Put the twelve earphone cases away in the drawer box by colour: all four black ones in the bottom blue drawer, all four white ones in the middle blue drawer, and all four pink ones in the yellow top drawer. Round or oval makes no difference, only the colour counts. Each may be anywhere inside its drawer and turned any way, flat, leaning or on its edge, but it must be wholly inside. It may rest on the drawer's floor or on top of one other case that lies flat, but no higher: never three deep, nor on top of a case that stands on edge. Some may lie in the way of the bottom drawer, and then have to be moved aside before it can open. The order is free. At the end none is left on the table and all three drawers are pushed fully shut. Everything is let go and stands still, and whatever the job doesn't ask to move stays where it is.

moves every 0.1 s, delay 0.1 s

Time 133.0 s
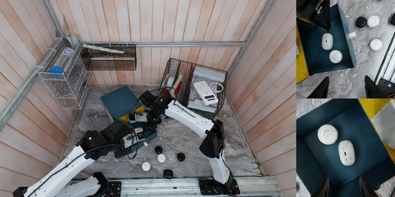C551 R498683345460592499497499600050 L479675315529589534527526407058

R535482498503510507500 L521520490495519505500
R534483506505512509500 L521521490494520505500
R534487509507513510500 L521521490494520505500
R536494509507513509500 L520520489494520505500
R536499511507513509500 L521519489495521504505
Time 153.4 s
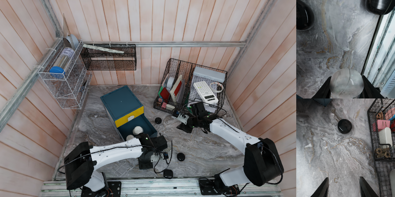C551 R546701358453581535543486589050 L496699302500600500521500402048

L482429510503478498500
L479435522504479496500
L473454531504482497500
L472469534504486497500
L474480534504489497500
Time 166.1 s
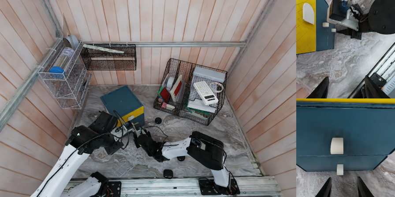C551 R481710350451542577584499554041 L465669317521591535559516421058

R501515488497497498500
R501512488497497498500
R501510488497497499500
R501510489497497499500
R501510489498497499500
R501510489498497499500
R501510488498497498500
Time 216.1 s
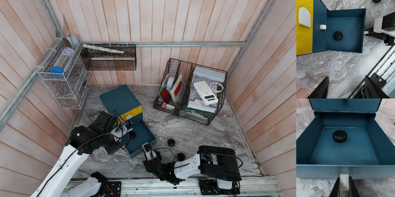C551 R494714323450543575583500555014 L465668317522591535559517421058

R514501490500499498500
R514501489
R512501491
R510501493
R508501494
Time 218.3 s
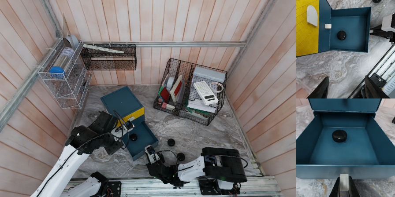C551 R498714320450543575583499556014 L465668317522591535559517421058

hold
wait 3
R502501500499499499525
R502501500499499498525
R501499501499499499515
R497496501
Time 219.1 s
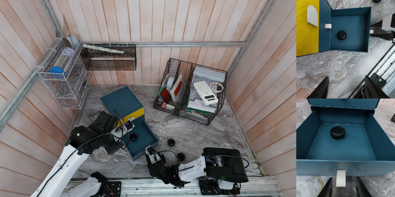C551 R500716320452546575583496556037 L465668317522591535559517421058

R500498498499500502500
R505501494499501500500
R513499489499500498500
R520494487500500498500
R527484495500502497500
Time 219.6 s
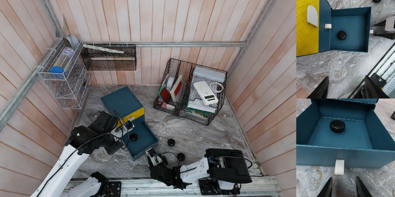C551 R505717316453549573581492558037 L465668317522591535559517421058

R532478504500504497500
R528479509499505497500
R527477512500507498500
R526475513500510498500
R528470515501512498500
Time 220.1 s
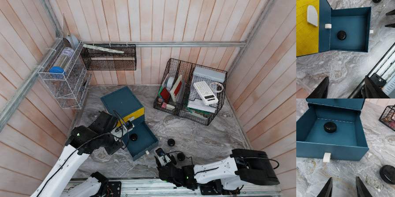C551 R515707316456551574582489556037 L465668317522591535559517421058

R521474514501511500500
R519469515501512501500
R520467516501513501500
R523460517501514502500
R518465515501512503500
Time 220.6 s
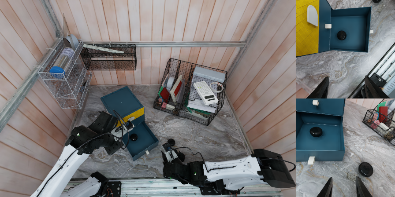C551 R524696319466551579588487546037 L465668317522591535559517421058

R519466515501512503500
R521466515501513502500
R522459517502514504500
R517463514502512504500
R519464514502512504500 L503503504501499500500
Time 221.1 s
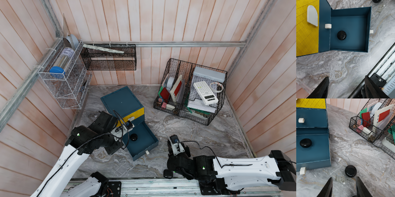C551 R532682323475549583593489534037 L465668317522591535559517421058

R522464515501513502500 L507506508501498500500
R525458517502514503500 L510509512502497500500
R518465514502511503500 L507507511502496500500
R519467513502511503500 L513509512502499501500
R521466514501511502500 L520510512502503501500
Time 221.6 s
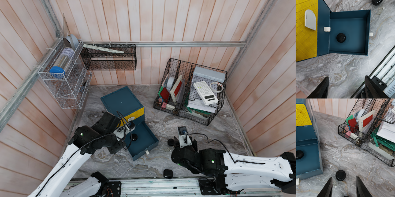C551 R539672327483548586596489525037 L468670319522590537559517421058

R524458516502513503500 L526514512501506501500
R518466513502511503500 L518510511501503500500
R518467513502511502500 L521512511501506501500
R520467515501512501500 L526515511500510502500
R520462518501513501500 L531518510499514502500
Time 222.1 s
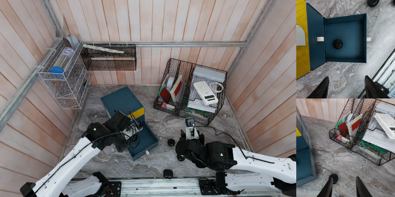C551 R546659331493548587599490514037 L477675322523592533551517415058

R518459519502512503500 L535521512498517503500
R516461518502510503500 L538521512497519502500
R513466516502508503500 L536517510498519501500
R510470514502506503500 L538515510498520500505
R508474513502504503500 L541512511499521500505
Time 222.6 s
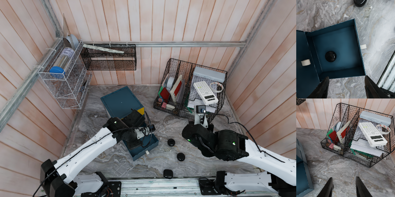C551 R554644336501546589600495501037 L491686326523595520529513405061

R505478512502503503500 L539509511500519499500
R502481511502502503500 L540512510499520499500
R500485509502501503500 L539514510498521500500
R498488508502501504500 L537512509498520500500
R497490507501501504500 L538515509497521500500
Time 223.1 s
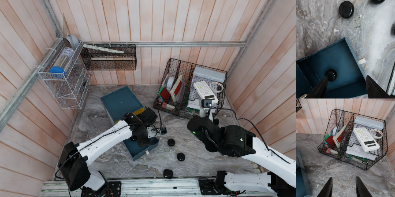C551 R556640338504545589600495498037 L503693329524596512508511401063

R495490506501501505500 L539516507497522500500
R495490506501501505500 L536514506497520500500
R495492506501501505500 L536516505496520501505
R495494505501501504500 L536518505495521501500
R495494505501501504500 L532516504495519501500
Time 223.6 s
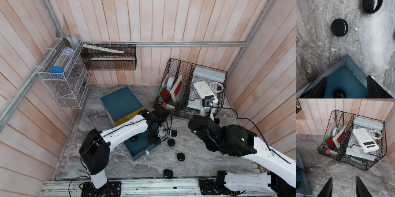C551 R557639338504544590600496498037 L517699334523597504484507402067

R495494506501500504500 L527518500493518503500
R495494506501500504500 L523516498492516504500
R495494506501501504500 L520514497492514504500
R495494505501501504500 L515513496493510504500
R494494505501501504500 L510511495494507503500
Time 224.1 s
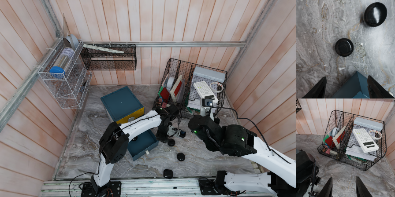C551 R557639339504544590600495498037 L528706337520598495467502406067

R495494505501501504500 L509508496495505502500
R495494505501501504500 L508507497496503501500
R495494505501501504500 L507508497496503501500
R495494505501501504500 L506508496496502501500
R495494505501501504500 L507508497496502501500
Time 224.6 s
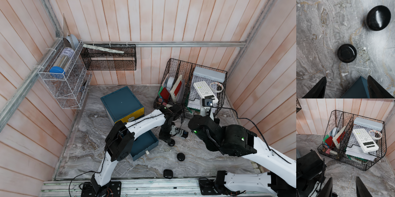C551 R557639339504544590600495498037 L531707338520598495465502406067

R495494505501501504500 L508507497496502501500
R495494505501501504500 L507506497496502501500
R495496504501500504500 L503506495496501501500
R496498503500500503500 L500505494496501501500
R497498502 L500505493496501501500
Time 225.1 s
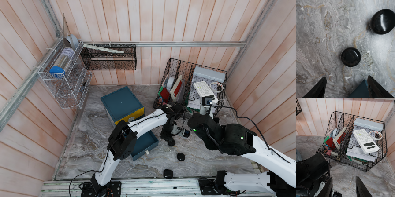C551 R556638339504544590600497497037 L533708340520598495464502407067

R498499502 L500505493496501501500
R498499501 L499505493496501501500
R498499501 L500505493496501501500
R498499501 L499505493496501501500
R498499501 L500505493496501501500
R498499501 L500505493496501501500
R498499501 L500505493496501501500
R498499501 L499505493496501501500
R498499501 L499505493496501501500
R498500501 L499505494496501502500
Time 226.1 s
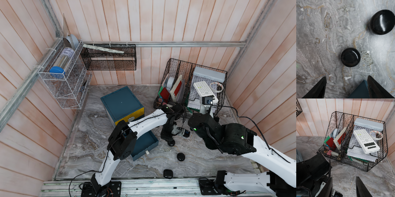C551 R556637340503544590600498497037 L534708339521598494464502407067

L499505495497501502500
L499505495497501502500
L500504495497501501500
L500504496
L500504496
L500504496
L500503496
L500504496
L500503497
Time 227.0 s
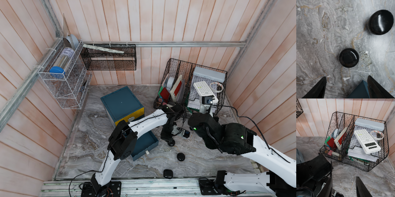C551 R555637340503544590600499498037 L533708338520598492464500407067

L500502498
L500501498
L500502498
L500502498
L500502498
L500502498
L500502498
L500501498
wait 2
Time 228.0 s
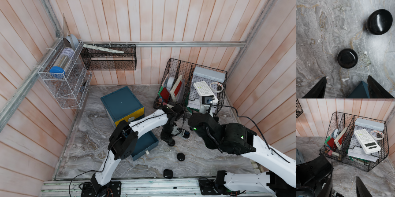C551 R555637340503544590600499498038 L533709338519598491464499407067

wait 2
L504507501501499499500
L508514502502499498500
L511525500502498499500
L511535498
L507537497
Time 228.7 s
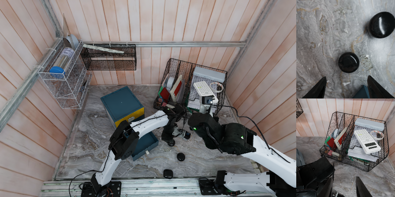C551 R555637340503544590600499498038 L536713337520598491463500407067

L504534497
L501525499501498501500
L501519501
L500514501
L497512500500498502500
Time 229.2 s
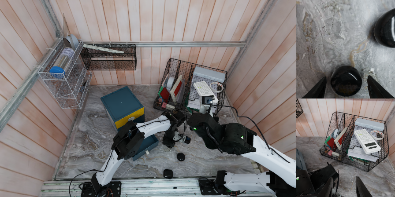C551 R555637340503544590600499498038 L537722336520598491462499407067

L497510500500498502495
L496508500500498502495
L497506500500498502492
L497505500501498501492
L496505500500498502492
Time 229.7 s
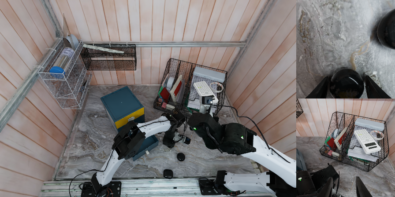C551 R555637340503544590600499498038 L537723336519598490462498407057

L495505499500498502492
L494496498500498503492
L493487497499498503492
L489474496499499504492
L488461496499500504495
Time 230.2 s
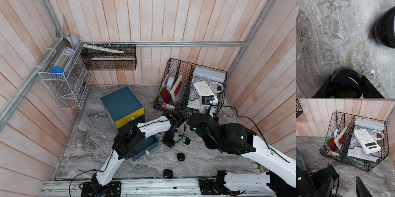C551 R555638340503544590600499498038 L536722335517598489462496407049

L481447498501505502495
L474436499502511500506
L463441498502515498500
L456449499503517497500
L458465498502514498500
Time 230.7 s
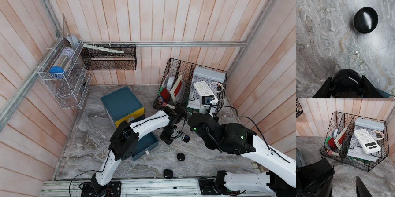C551 R555638340503544590600499498038 L527703334516598488450498413049

L455480495501514499500
L454488494501515499500
L456491494501513498500
L460490498503511497500
L466491499503509496500
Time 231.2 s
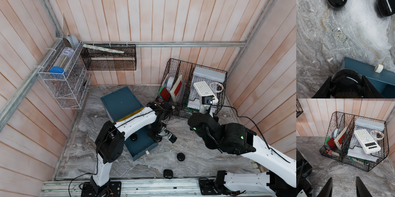C551 R555638340503544590600499498038 L512701333514598485439497421049

L470494499503507496500
L478495500502505497500
L482496499502503497500
L485496498502502497500
L484496496
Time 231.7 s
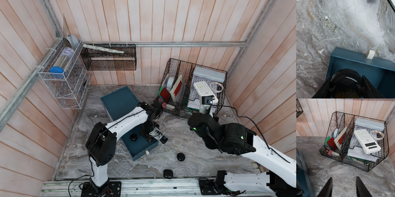C551 R555638340503544590600499498038 L504702332514598484434498425049

L485495498
L487494498501500498500
L489495498
L489495497
L487496496
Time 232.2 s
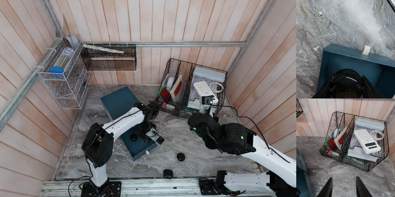C551 R555638340503544590600499498038 L500702332514598484433498426049

L488495496
L491494497
L494494498
L496494498
L495495498
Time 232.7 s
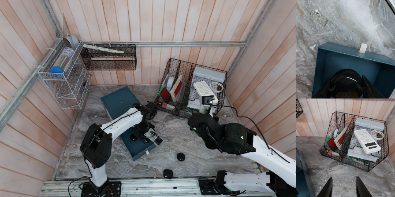C551 R555638340503544590600499498038 L498702332514598484433498426049

L496495499
L497496499
L497497499
L497497499
L497497499
L497497499
L498497499
L499498499
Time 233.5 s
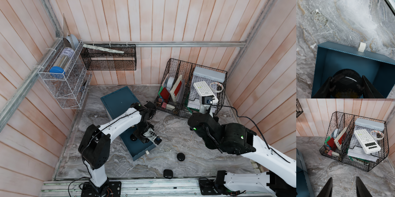C551 R555638340503544590600499498038 L498701332516598485434499425049

hold
hold
hold
L500504501
L501507504501499499500
L502519507
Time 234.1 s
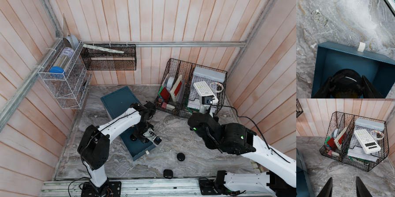C551 R555638340503544590600499498038 L498701332516598485434500425049

L502530509502499499500
L501538507
L501543506
L501540504500500501500
L501536504499500502500
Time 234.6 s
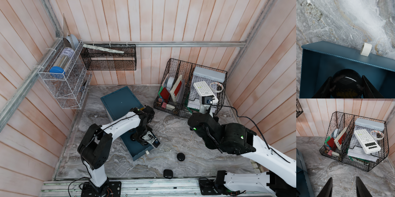C551 R555638340503544590600499498038 L496714332516598486434500425049

L501528503
L499523501499500502500
L498518500
L498515500498500502500
L498512499498500502514
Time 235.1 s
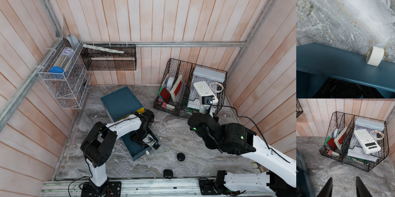C551 R555638340503544590600499498038 L496719332516598486434500425049

L497510499497500503509
L497509497497500503505
L496509497497500503500
L495499496496500504500
L494489494496499504500
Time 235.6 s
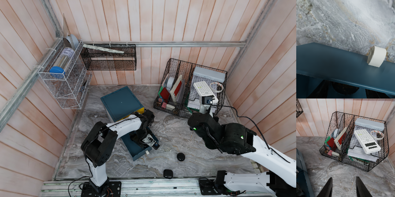C551 R555638340503544590600499498038 L496719331516598485434499424058

L493475492495496506500
L493462492496493507500
L497453491498487510500
L499450489500481512500
L509457478501477514500
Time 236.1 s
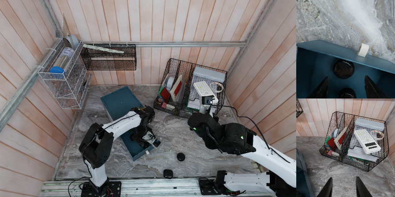C551 R555638340503544590600499498038 L497706330513598484442495419058

L516465468502474515500
L521480464503474514500
L522492466505474513500
L522499471506474511500
L514500485506479508500
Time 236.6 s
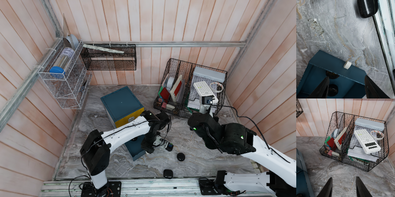C551 R555638340503544590600499498038 L507698315504599488462490408058

L517504488507480506506
L522508487508480505506
L529512482509479504500
L527512485508483503500
L527516488507485502500
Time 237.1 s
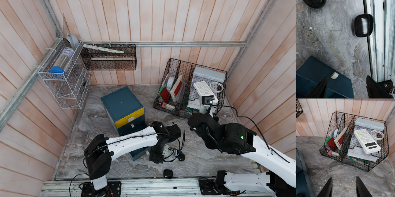C551 R555638340503544590600499498038 L515700305501600493480494402064

L527517489507487500500
L527518488507490500500
L526517488506492500500
L519516490505494501500
L515515494505495501500
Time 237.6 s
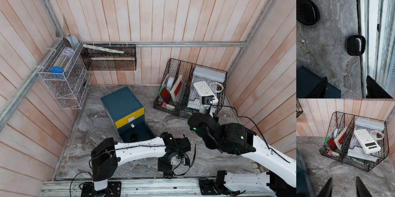C551 R555638340503544590600499498038 L523705297502600496489497401064

L512513495504497501500
L510512496504498502500
L508513497504499502500
L507513498504499503500
L506512498503499502500
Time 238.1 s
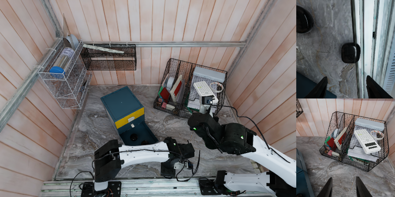C551 R555638340503544590600499498038 L525706294503600497489497401064

L505514497503500503500
L504513498503500503500
L503512499503500503500
L502511501503499503500
L502511502503499503500
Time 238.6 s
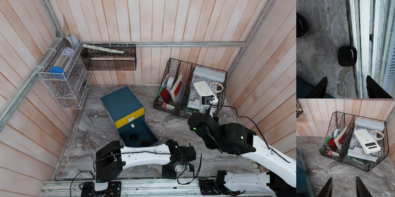C551 R555638340503544590600499498038 L526707293502600497488497401064

L501511503503499503500
L501510503503499503500
L501510503503499503500
L501510503503499503500
L501510502503499503500
L501510503503499503500
L501509502502499502500
L501506503
L501506502
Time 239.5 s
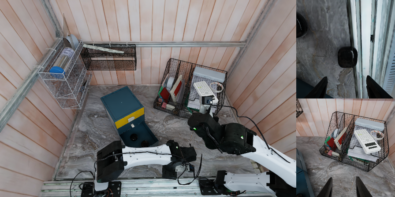C551 R555638340503544590600499498038 L527708293502600497489497401064

L501506502502499502500
L501506502
L500506502
L500505502
L500505502
L500505502
L500505502
L500505502
L501505502
L501503502
L501501501
L502499501
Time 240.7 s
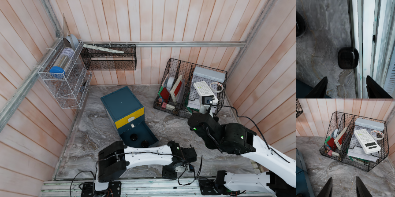C551 R555638340503544590600499498038 L526710293500600498490498401064

L502499501
hold
L502499501
L502499501
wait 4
L503506499
L504513498501501498500
L506523496
L505531495
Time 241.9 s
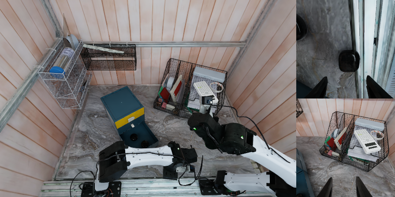C551 R555638340503544590600499498038 L528712292501600499489499401064

L502532496500501501500
L498529498
L496521500
L495516500500500501500
L495512500
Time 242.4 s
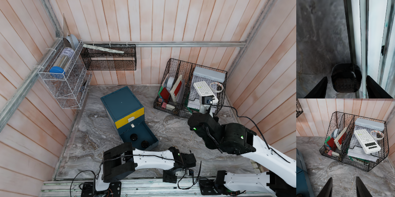C551 R555638340503544590600498498038 L528722291500600499488499401064

L494510499
L493508499499500503495
L493506499499500503495
L494505499499500502492
L494503500500500502492
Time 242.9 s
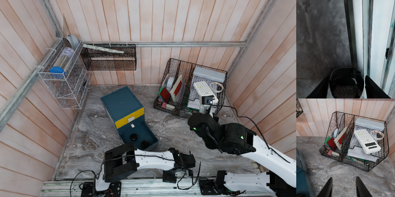C551 R555638340503544590600499498038 L528724291500600499488499401057

L493503500500500502492
L492503499499500503492
L492493499499500503492
L492483499499500503492
L483472504499497503495
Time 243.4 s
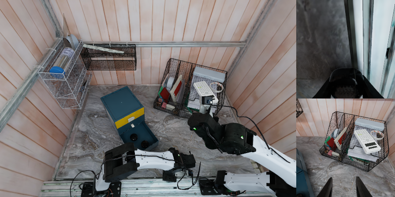C551 R555638340503544590600498498038 L527723291498600499488498401047

L477462509499494502495
L461455513499487503506
L449451517500480504500
L444453522500476503500
L440460523499475503500
